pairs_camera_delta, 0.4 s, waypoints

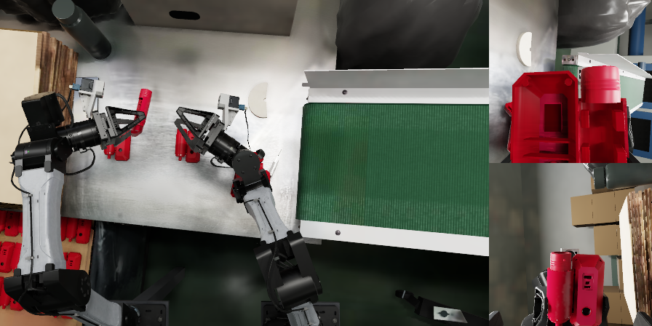R -142 -100 863, -82 -56 -11, -23 15 96, 94. L -235 -93 848, 88 -30 38, 35 -15 -92, 71. Camera 1083, -1 -12 -99

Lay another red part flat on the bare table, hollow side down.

R: position x=-10 y=+10 z=+4 rotation rx=+0.0 ry=-1.8 rz=-2.5 grip=+1 | L: position x=+0 y=-2 z=+2 rotation rx=+0.1 ry=-0.3 rz=+0.1 grip=-11
